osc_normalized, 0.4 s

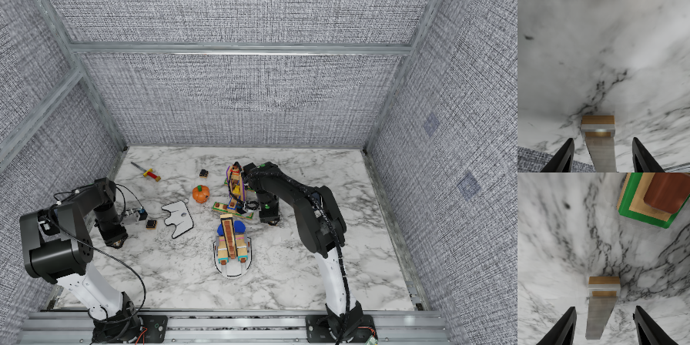R 351 -117 41, 1 -21 -98, 100 0 1, 55. L 263 429 32, -13 16 -98, -78 -63 0, 53. Camera -128 -60 869, 64 -1 -77, 0 -100 1

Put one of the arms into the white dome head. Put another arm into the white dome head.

[-0.001, -0.008, -0.039, 0.000, 0.000, 0.000, -0.16, -0.006, 0.007, -0.044, 0.000, 0.000, 0.000, -0.16]
